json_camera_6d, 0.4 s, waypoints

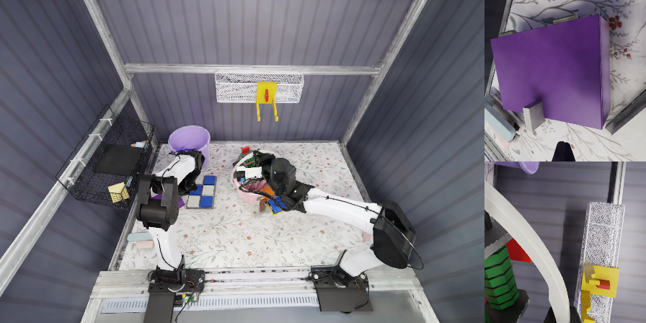R 54 -28 767, -41 -63 66, -9 -69 -71, 8. L -288 150 887, -53 62 58, 72 -3 69, 0. Camera 878, 1 -64 -76
{"right": {"position": [0.054, -0.028, 0.767], "rotation": [-0.908, 0.351, -0.229, -0.088, -0.694, -0.715], "gripper": 0.008}, "left": {"position": [-0.288, 0.150, 0.887], "rotation": [-0.446, -0.787, 0.427, 0.723, -0.034, 0.690], "gripper": 0.000}}

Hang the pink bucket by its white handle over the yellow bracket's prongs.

{"right": {"position": [0.053, -0.045, 0.748], "rotation": [-0.910, 0.317, -0.267, 0.000, -0.644, -0.765], "gripper": 0.000}, "left": {"position": [-0.288, 0.151, 0.886], "rotation": [-0.446, -0.786, 0.429, 0.723, -0.033, 0.690], "gripper": 0.000}}
